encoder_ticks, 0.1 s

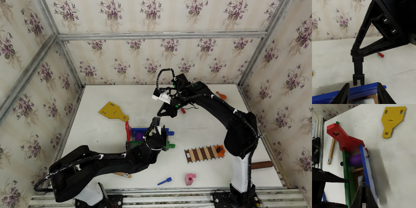R joints 29 118 108 -57 -41 -32, 355 28 195, -5 72 -69, 94 -20 -28, 5. L joints -59 85 35 30 -42 -17, 299 34 163, 94 -24 -25, -23 -97 5, 43. Camera -149 59 875, 64 -2 -77, -2 -100 0
2377,3385,3281,1403,1582,1686,5,1382,3012,2449,2389,1567,1858,43

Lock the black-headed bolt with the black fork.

2377,3381,3278,1408,1584,1688,0,1371,2988,2427,2345,1553,1840,44
